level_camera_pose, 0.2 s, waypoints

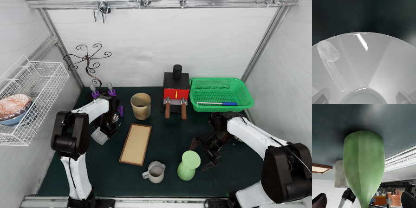R 180 683 258, -57 76 -32, 49 1 -87, 94. L -302 751 429, -37 92 -9, 82 28 -49, 83. Camera 792, -1 76 65, 100 1 0
R545671315443576468549501413094 L424688357463592491582528451083

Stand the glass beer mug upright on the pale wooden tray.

L426677357467594492583526451041
